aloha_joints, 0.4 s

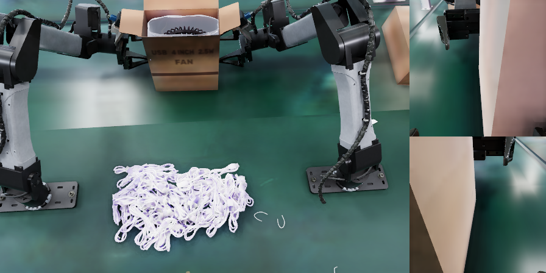R joints 18 134 77 18 -72 -37, 413 -101 60, -6 98 -20, 100 6 -2, 86. L joints -16 131 76 18 74 36, 413 109 80, -7 -98 -16, -100 7 1, 85. Camera -235 -30 809, 43 -1 -90, -6 -100 -2
[-0.286, 2.285, 1.330, 0.308, 1.297, 0.622, 0.92, 0.307, 2.335, 1.344, 0.307, -1.258, -0.639, 0.92]

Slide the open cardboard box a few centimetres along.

[-0.252, 2.269, 1.327, 0.213, 1.325, 0.698, 0.92, 0.271, 2.317, 1.336, 0.219, -1.285, -0.703, 0.92]
